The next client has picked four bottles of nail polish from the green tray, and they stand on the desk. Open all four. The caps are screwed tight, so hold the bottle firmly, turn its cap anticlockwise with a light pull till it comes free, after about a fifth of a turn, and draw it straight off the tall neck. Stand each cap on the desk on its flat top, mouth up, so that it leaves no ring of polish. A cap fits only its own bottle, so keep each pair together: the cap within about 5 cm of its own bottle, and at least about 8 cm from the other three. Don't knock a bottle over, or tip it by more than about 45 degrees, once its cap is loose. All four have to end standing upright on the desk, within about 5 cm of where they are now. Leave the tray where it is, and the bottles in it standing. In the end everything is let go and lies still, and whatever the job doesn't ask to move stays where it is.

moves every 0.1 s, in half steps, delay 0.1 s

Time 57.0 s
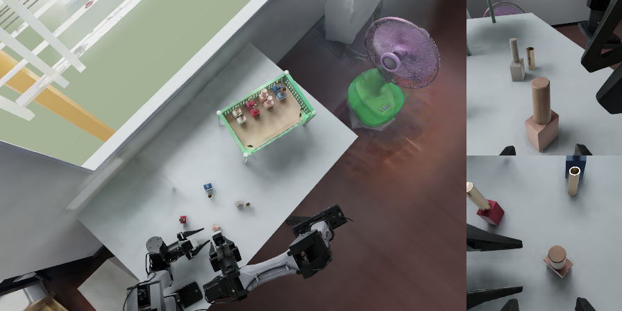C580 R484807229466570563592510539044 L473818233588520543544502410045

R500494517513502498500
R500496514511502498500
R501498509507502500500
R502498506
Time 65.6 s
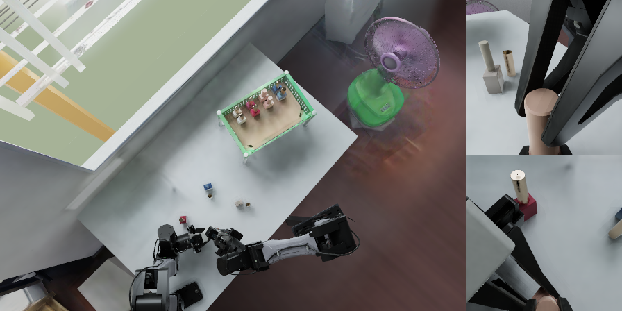C580 R481810236438567540555500584017 L482821236593522529529501404021

R474472462501432512490 L501494502
R478472457502414511490 L501494502
R481470455505406511490 L499494503
R488472455505396511490 L499494503
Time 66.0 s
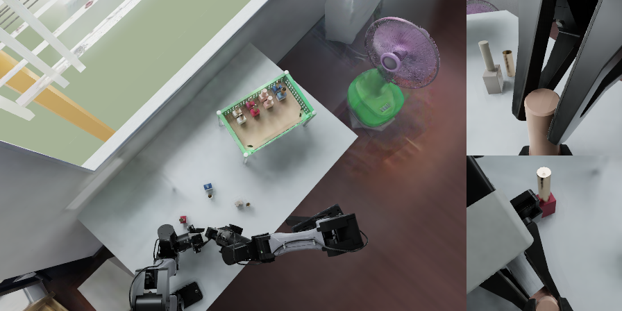C580 R481810236429567520528500596017 L482821236593521528529501404021

R494474453505390511490 L500494500
R512492450502386503490 L500498500
R529508451498384494490
R533508453497386495490
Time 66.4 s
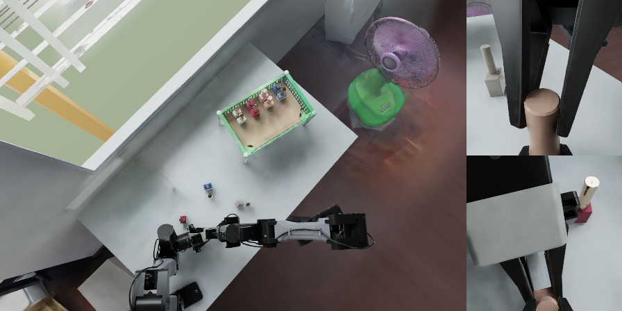C580 R481809236426567493490499599017 L482820237594521528529502404021

R537508455494390495490
R533506460491396494490 L496502498
R536506463490404492490 L496502498
R533504467488414493490 L496502498
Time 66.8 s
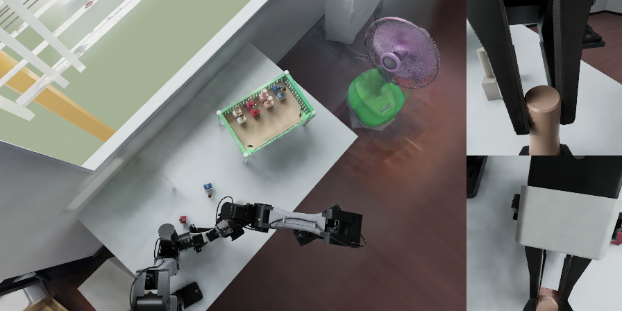C580 R482808236438567459443499582017 L483820237594521528528503404021

R532504469488424493490 L498502497
R527500472488438496490 L497500499503500498490
R522494475488450496490 L498498504509500499490
R520488479489466495490 L499502506509500499490
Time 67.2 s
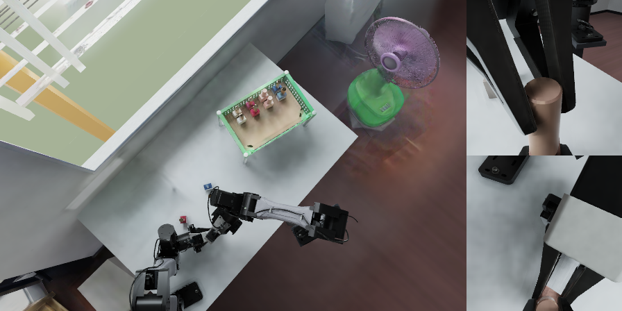C580 R481807235452567444422497563017 L482820237594521528528504404021

R516484481491480494490 L501508504509502499490
R517482486489492488490 L501512502506502498490
R513482491490500485490 L501512502
R513478491490500485490 L501512502
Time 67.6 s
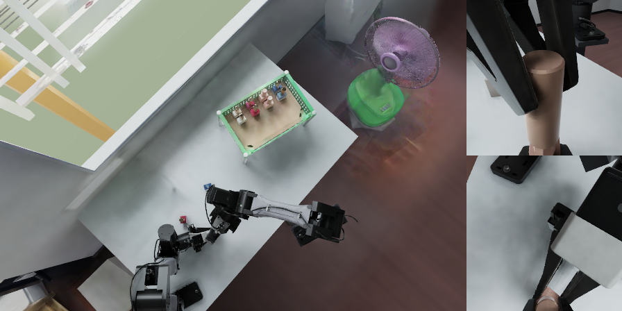C580 R481805236455568442420497559017 L482822237594521529528505404021

R513476491489500488490 L501512502
R506478491491500494490 L502514496499502498490
R498478494493500500490 L503514493494502499490
R500480493493500500490 L503508493
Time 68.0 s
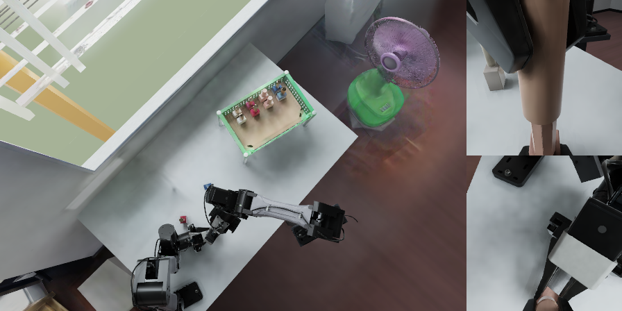C580 R481803236455568442420498559017 L482824237593521529529504404021

R501480494493500497490 L503508493
R503482493493500497490 L503508493
R503482493493500497490 L503508493
R503482493493500497490 L503508493
R503482493493500497490 L503508493
R503484493493500497490 L503506493
R504488492493498497490 L504502495
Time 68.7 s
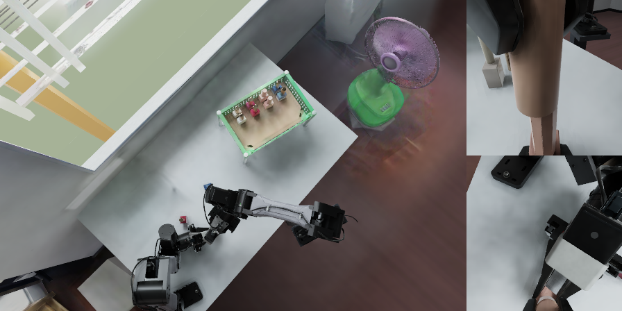C580 R480802236455568442420497560017 L482825237593521529529503404021

R506494491493498497490 L502502496
R506496491494498499490
R504496492494498499490
R503496493
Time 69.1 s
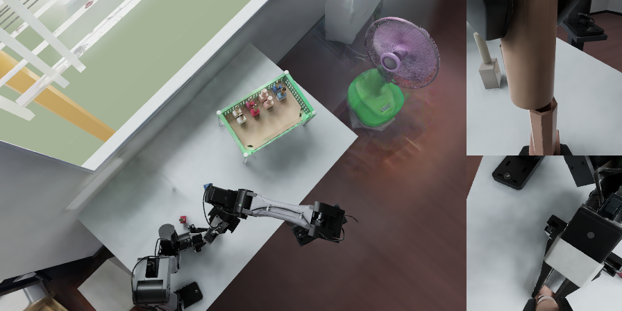C580 R481801236455568442420499560017 L482825236594521528528502404021

R501496494
R499496496
hold
hold
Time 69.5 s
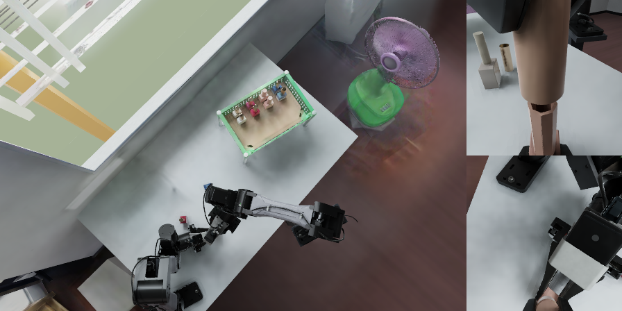C580 R481801235456567440420500559017 L482825236594520528528502404021

hold
R499494506502502506490 L498502501500500500529
R500488510503502508490 L498502501500500500529
R492478520511502519490 L485500496496492501523
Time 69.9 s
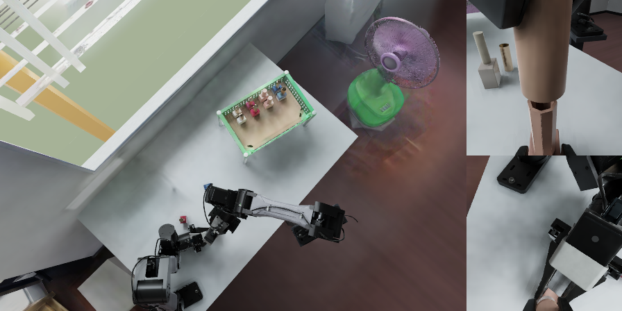C580 R481800235455567441420499560017 L482825236594521527528501404048

R484474530518500529490 L472494490494484499500
R465476541531498545490 L456496492483472500500
R450482551540496555490 L444496500473464499500
R438480555548494569490 L448496502456460499500
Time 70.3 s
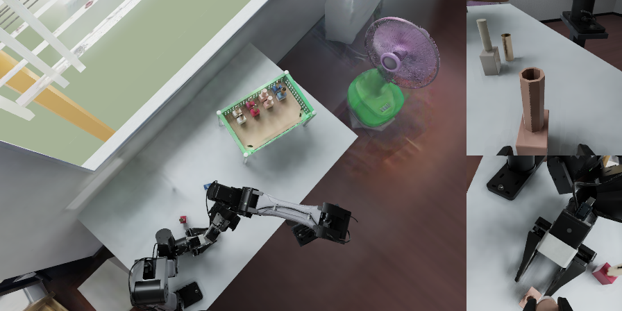C580 R478794239445563445421483559017 L477826233591522535537495407048

R429470559554492582490 L456496499442462496500
R434456560561492589490 L467488491431462494500
R437440560564492594490 L471482483421462491500
R463424542561482596490 L476478475417464489500
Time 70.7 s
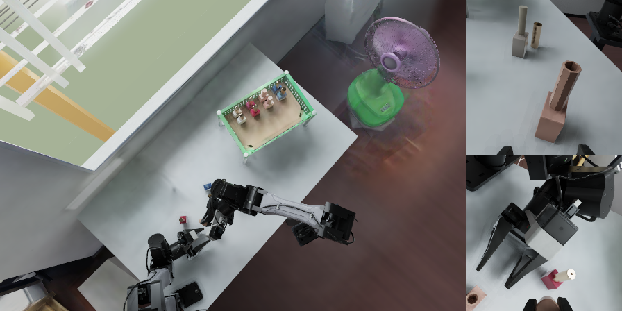C580 R472791245429552452429451550017 L472823233585530544551477417048

R486414526555472598490 L478474471416464487500
R511412512553462595490 L483462475415466486500
R526414502553458595490 L487450477415468486500
R531426496557462594490 L495428482413474482500
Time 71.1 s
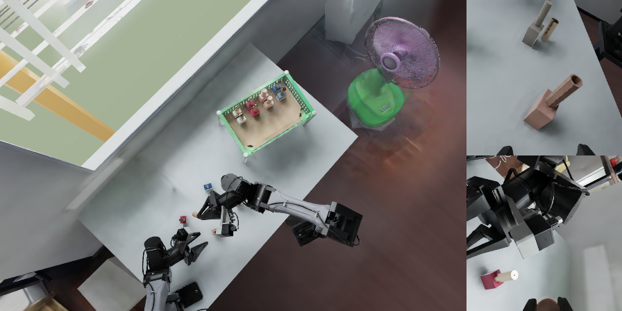C580 R471781250418531452452417529017 L470817230580541544560450437048

R533440492561468596490 L502410482413478480500
R535452491564476594490 L510390483415482478500
R539458490564482594490 L516378481418486479500
R544462489565488591490 L522370483420488479500
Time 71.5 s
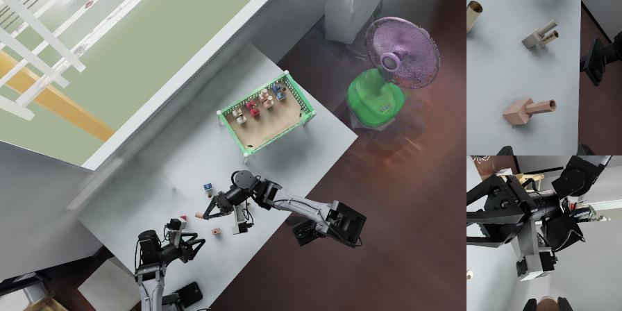C580 R476774249418510443487401502017 L469802232579549537560428465048

R550468488566492588490 L526372485419490481500
R548476489557498580490 L527374504427486482500
R546484493549504568490 L525374526437482483500
R534500496533508548490 L528386541440478480500
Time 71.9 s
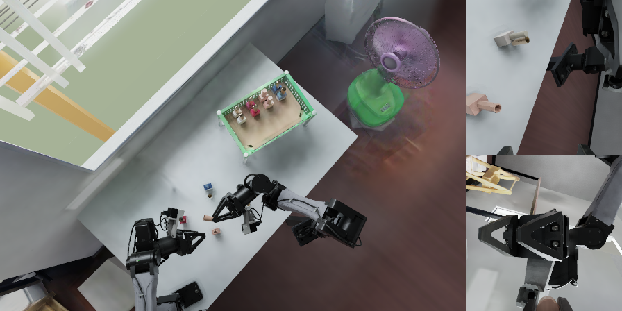C580 R484771247421495439524405478017 L472782237582551525555417492048

R523518501518510526490 L531402549441474477500
R508520504510510515490 L528436541458480481500
R501522509506510508490 L523456537477488484500
R495520511503510505490 L516468520490494490500
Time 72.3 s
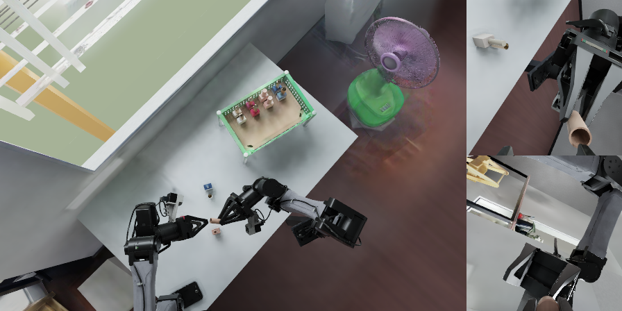C580 R488770246423490437537412469017 L475771246583551521548414517048

R495522511501510502490 L511468512499498491500
R495524511500510500490 L510464508504498492500
R495524511500510500490 L509462506507500493500
R495520511500508500490 L509464506510500493500
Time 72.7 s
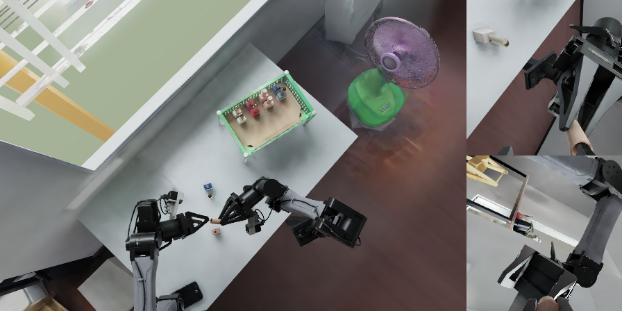C580 R488770245423490437538413468017 L476772247583551520547415524048

R493510512499508503490 L509464506511502495500
R494502509499506503490 L508468504511502495500
R496498505 L506476501508502497500
R498498504 L504486499
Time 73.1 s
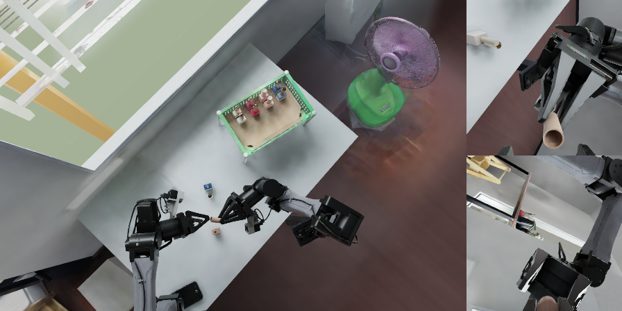C580 R488773246421489439537413467017 L476769248584549521545413522048

L502492499
L501494497
L499496498
L499496498
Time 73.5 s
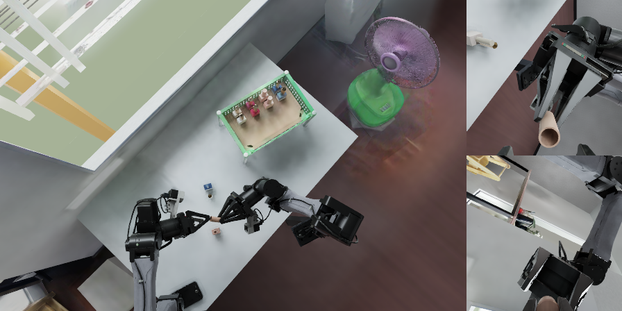C580 R487772247421489440538414466017 L477768248585548521544413521048

L499496498
L499496498
hold
hold
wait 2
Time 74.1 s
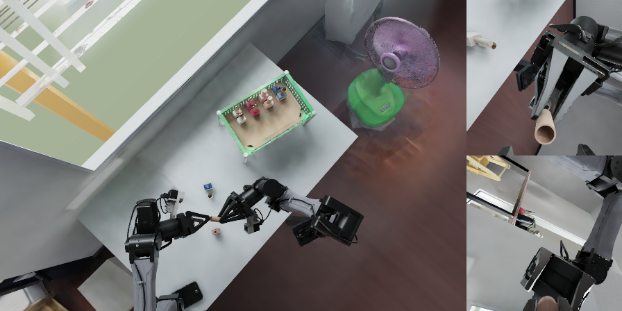C580 R487772247421489440537413467017 L477767248585548522544413520048

L510506500501506502495
L521510502503512501495
L529516504501516502494
L532524507497516502494
L526530509491510501494
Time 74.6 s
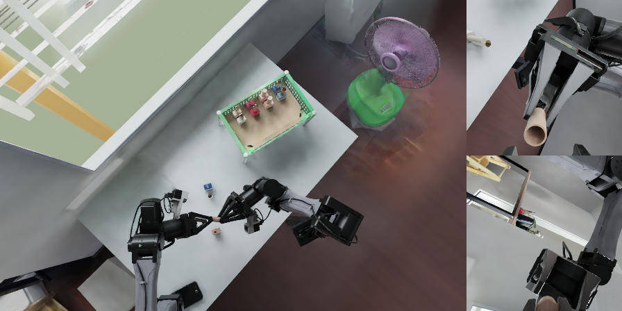C580 R487772247421489440537413467017 L480766248586548519546412516041

L518534509486506500494
L508528509488502501494
L507524507490502500494
L505522507490502500494
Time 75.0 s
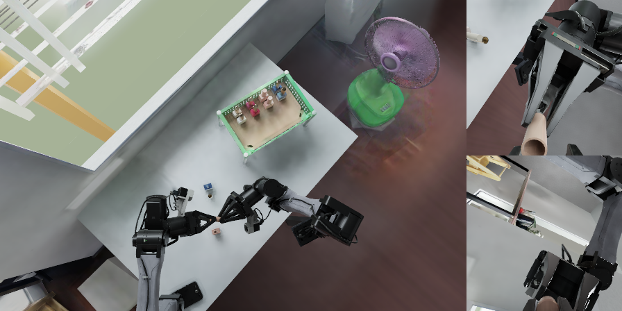C580 R487772247421489440537413467017 L482768248586549515546413516032

L505520507492502498494
L505518507492502498494
L506516505492502498494
L505514504494502499494
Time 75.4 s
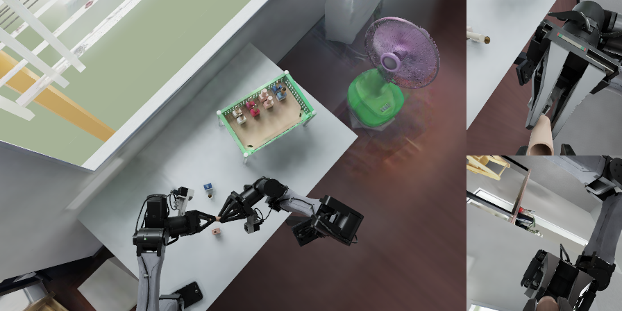C580 R488772247421489440538414466017 L483769248586549514547413517023

L501508502494500499494
L498504501497500499494
L498502501497500499494
L498502501497500499495
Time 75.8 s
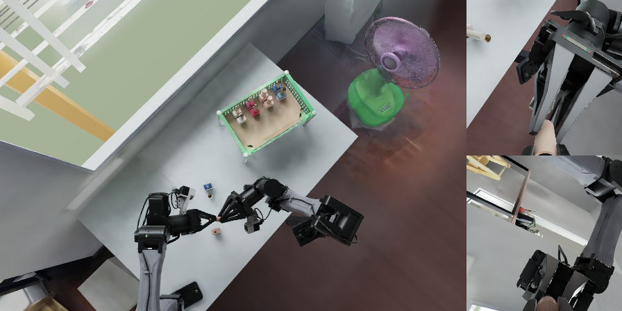C580 R488772247420489440537414466017 L483770249586549513546413518017

L500502500500500500495
L499502498500498500507
hold
R502502499499502498527 L499502498500498500490
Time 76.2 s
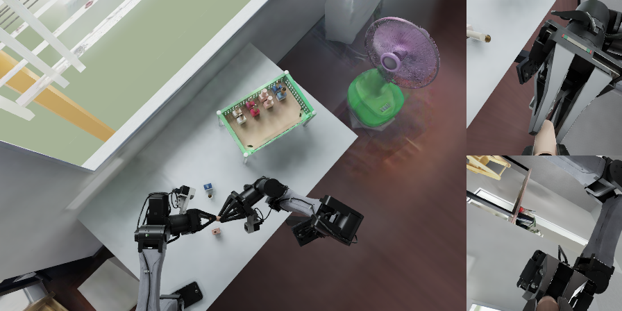C580 R488772248420489441537413466017 L483770249586549512546413518017

R504502502499502498527
R511508519492512491522
R519510538483520485500
R508508548471526476500 L481500501502492503490
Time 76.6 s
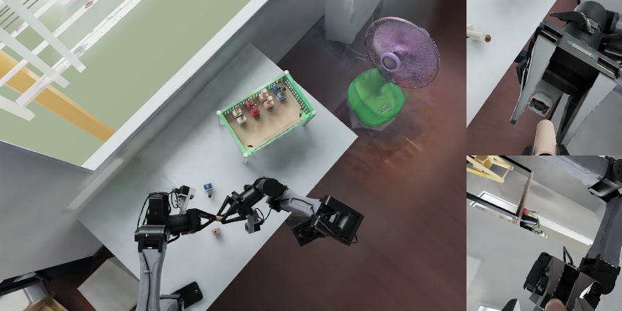C580 R488775248419491441532411469043 L483770249586549513546413519017

R492496556464530472500 L463496503503484508490
R470496562447534459500 L465502502503480515490
R457500568435538448500 L468512503504478519490
R451494570428540440500 L485548486495480532490
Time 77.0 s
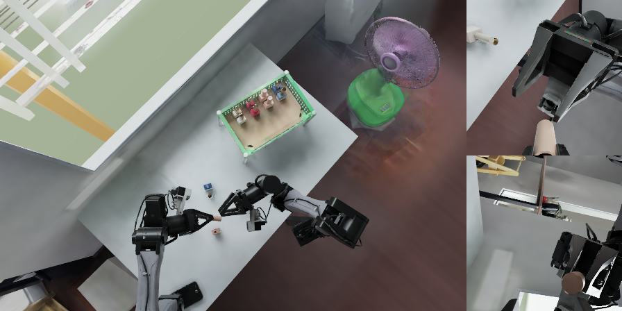C580 R486779255411498455507401490043 L480771249584551518547415523017

R452486567425540440500 L494582473489480544490
R462486558425540440500 L502614460487482560490
R470492545424538438500 L504624456493484571490
R483492529425536437500 L498614465508484579490
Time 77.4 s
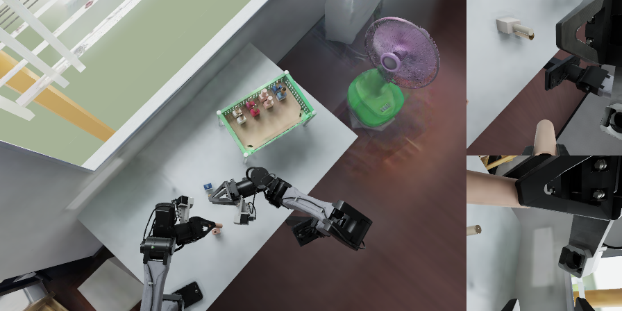C580 R479780264406515470477407528043 L483786240570570514564430532017

R491488518428534438500 L490602478523484583490
R504482509431534438500 L484580494538482583490
R513478501431534438500 L477564506548478581490
R529476492434536439500 L470560513550472577490
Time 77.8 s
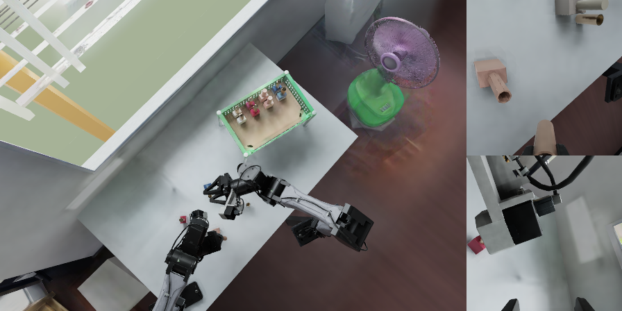C580 R477781267409534475458431559043 L487801231544588517584453526017

R540472487435540438500 L465560517548466574490
R552470481438542438500 L463564520537466564490
R562464477441544439500 L464568522525470558490
R565452470447538447500 L464562522511478548490
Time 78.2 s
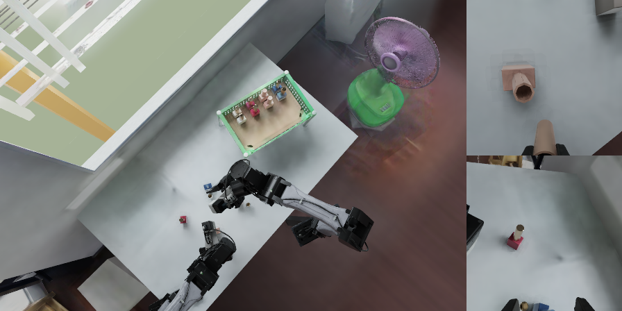C580 R482779265422558477456475586043 L487814226510594531595481526017

R563440464453532457500 L465550517503486539490
R542432473471520479500 L474524508501498526490
R522430483486512497500 L484510501497506517490
R510444493496506505500 L487504502500508514490
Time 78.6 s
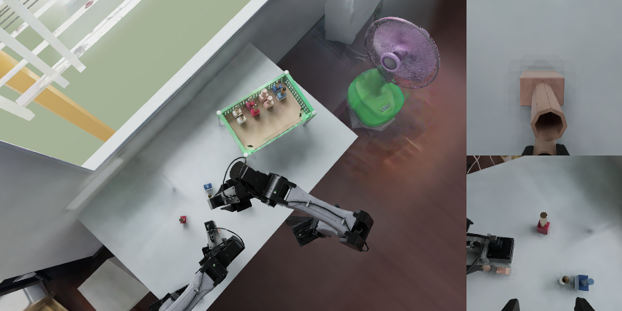C580 R487774262431567475465499594043 L485821226499596528595492529017

R504450495502502511500 L488506503499506516490
R501452497505500514500 L486506505500506514490
R496454498506500515500 L487506506500504514490
R496452498506500515500 L488500508502504513490
